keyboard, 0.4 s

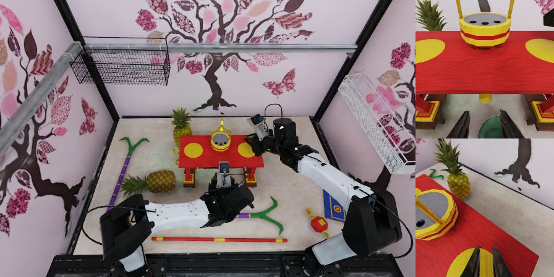R 165 656 538, -56 50 66, 76 0 65, 16. L 55 719 404, -2 35 94, 100 0 2, 36. Camera 880, 0 77 63, 100 0 0

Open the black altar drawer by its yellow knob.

R> f15 x1 L> f4 w12
